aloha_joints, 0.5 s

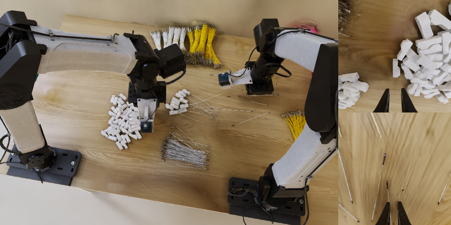R joints 10 105 65 -49 1 -91, 315 -257 23, 2 0 -100, 98 18 2, 13. L joints -52 108 72 -54 0 118, 204 46 36, 0 0 -100, -16 99 0, 18. Camera -102 -63 704, 40 6 -91, 16 -99 0
[-0.914, 1.881, 1.255, -0.942, 0.002, 2.064, 0.20, 0.174, 1.833, 1.130, -0.850, 0.015, -1.587, 0.13]

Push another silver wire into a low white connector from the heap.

[-0.918, 1.922, 1.222, -0.880, 0.001, 2.063, 0.19, 0.171, 1.852, 1.109, -0.834, 0.014, -1.589, 0.12]
